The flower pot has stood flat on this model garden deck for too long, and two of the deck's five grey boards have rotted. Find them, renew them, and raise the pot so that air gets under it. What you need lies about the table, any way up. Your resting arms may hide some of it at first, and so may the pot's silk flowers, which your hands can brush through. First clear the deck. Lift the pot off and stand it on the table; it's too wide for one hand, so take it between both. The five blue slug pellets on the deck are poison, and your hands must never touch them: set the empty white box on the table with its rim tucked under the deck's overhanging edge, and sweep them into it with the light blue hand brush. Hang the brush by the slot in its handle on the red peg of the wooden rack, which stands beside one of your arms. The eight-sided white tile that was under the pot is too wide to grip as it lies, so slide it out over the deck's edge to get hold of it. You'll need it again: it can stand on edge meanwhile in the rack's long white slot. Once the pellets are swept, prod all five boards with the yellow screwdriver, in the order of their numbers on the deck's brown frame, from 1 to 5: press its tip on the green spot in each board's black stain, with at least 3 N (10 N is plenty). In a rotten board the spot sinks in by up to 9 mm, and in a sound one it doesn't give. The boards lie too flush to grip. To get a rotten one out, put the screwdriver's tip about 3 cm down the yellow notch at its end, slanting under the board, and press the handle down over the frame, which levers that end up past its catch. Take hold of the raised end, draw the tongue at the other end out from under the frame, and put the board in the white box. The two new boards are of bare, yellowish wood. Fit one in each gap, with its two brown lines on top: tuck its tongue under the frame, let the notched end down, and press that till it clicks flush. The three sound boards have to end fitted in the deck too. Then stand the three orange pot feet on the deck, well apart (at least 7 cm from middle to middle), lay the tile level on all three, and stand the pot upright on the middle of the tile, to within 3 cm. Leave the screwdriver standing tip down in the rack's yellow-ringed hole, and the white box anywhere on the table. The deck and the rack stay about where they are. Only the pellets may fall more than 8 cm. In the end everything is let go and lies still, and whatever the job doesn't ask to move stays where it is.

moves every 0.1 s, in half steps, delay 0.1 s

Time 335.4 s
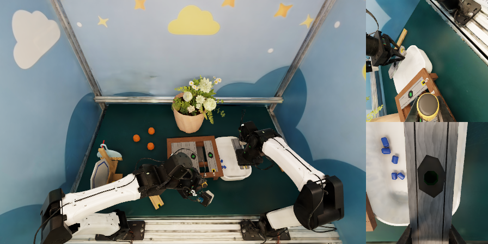C550 R575692342503599510600497505043 L524667311577562515462564434019

R492498502503494505490 L473448528445502486490
R494498501503496505490 L475460518439506487490
R496498500 L475470514437508488490
L486480498451510490490
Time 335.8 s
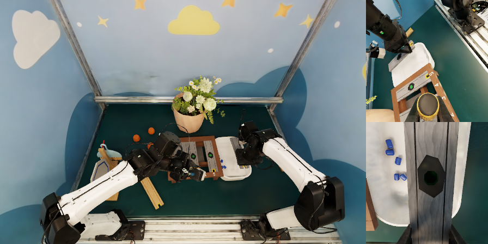C550 R575691342501599512600498507043 L518660321581558506471550418019

L489480494454510491490
L490478493458510491490
L490476502458508491490
L492480502467506491490
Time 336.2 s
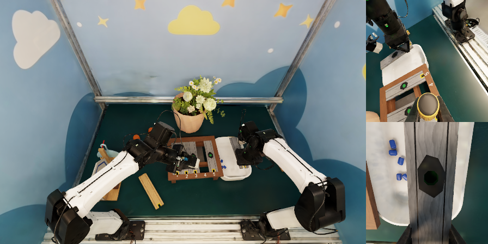C550 R574691342500599512600499508043 L514659325583555496473534410019

L495486494470508492490
L498486490472508493490
L496486497472506493490
L498486501474506492490
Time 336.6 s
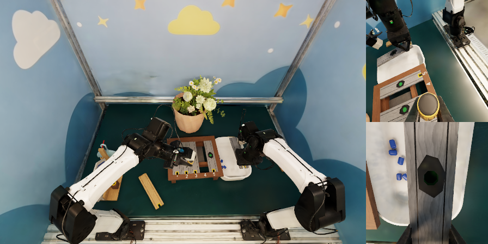C550 R574691342500599512600499508043 L512658327585552491474525407019

L496488502474506492490
L498486501477506493490
L499486498479506492490
L501486493484506494490
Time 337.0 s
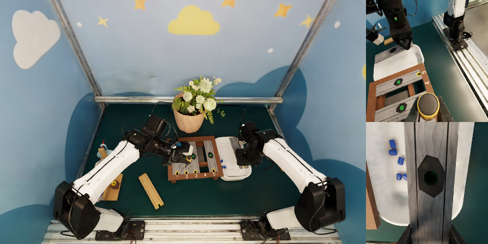C550 R574691342500599512600499508043 L510658329586550488476517404019

L504486489489508494490
L506486489490508493490
L507486490491508495490
L507488492491506495490
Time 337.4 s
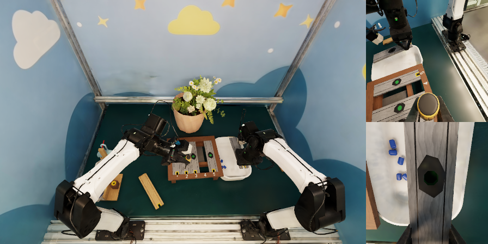C550 R574691342500599512600499508043 L510658329586549486476514404019

L507488492493506494490
L506492493494506496490
L504494494496504497490
L503496496
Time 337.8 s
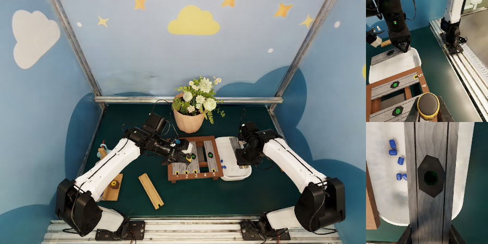C550 R574691342500599512600499508043 L510657329586547483475512404019

hold
hold
hold
hold
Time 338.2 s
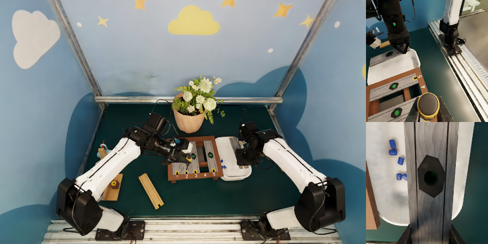C550 R574691342500599512600499508043 L511656328587547482474511404019

R498522501
R498544501
R498560501
R496564506
R493564514
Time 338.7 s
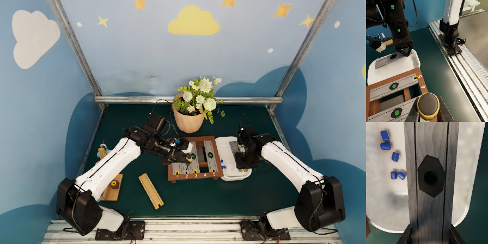C550 R575698340500599510600499508043 L511656328587547482474511404019

R492566517
R491570518
R491570518
R490548516
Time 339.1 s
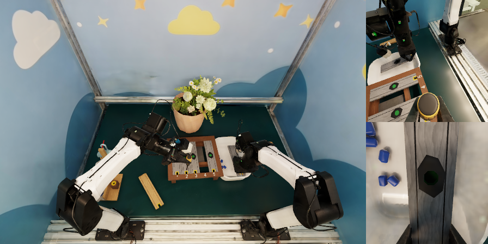C550 R575709340500599511600499508043 L511656328587547482474511404019

R490524516
R490508516503498501514
R492506511500500500514
R494506505500500500512
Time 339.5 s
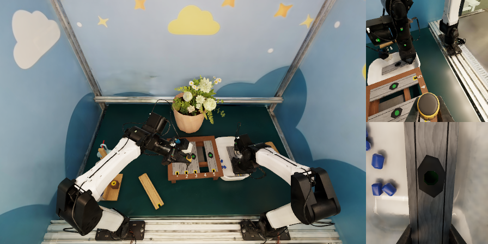C550 R574712341500599513600499508049 L511656328587547482474511404019

R495506504
R497504504
hold
R500470500
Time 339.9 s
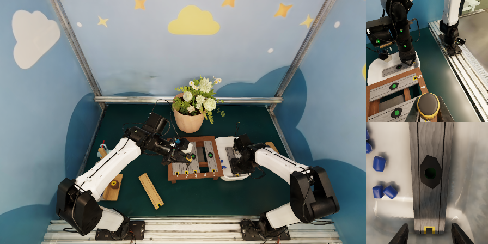C550 R574713342500599513600499508055 L511656328587547482474511404019

R500438500
R501424502
R504412494
R508408483
